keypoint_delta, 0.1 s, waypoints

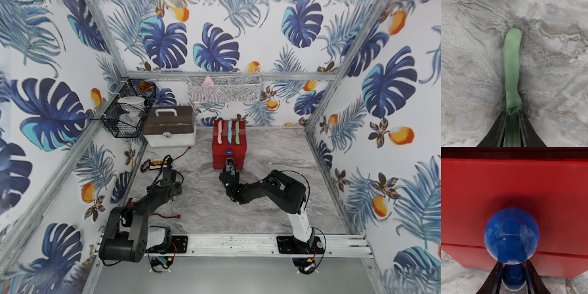R 46 805 507, -6 30 95, 100 0 6, 26. L -257 848 393, -12 87 47, 97 0 25, 18. Camera 862, 0 77 63, 100 0 0

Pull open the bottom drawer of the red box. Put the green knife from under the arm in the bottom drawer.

R500509466522504499471503497 L503476496482501495517501504
